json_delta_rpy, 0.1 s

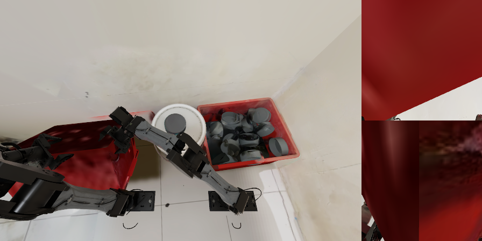R 233 348 89, -37 77 -52, -48 -64 -60, 92. L 212 517 134, 47 -30 -83, 70 70 15, 92. Camera 52 5 728, 44 0 -90, 0 -100 0

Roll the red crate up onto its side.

{"right": {"position": {"x": 0.1, "y": -0.4, "z": 0.1}, "rotation": {"roll": -0.1, "pitch": 0.0, "yaw": -0.3}}, "left": {"position": {"x": -1.8, "y": 0.5, "z": -0.6}, "rotation": {"roll": 0.2, "pitch": 0.3, "yaw": 0.1}}}
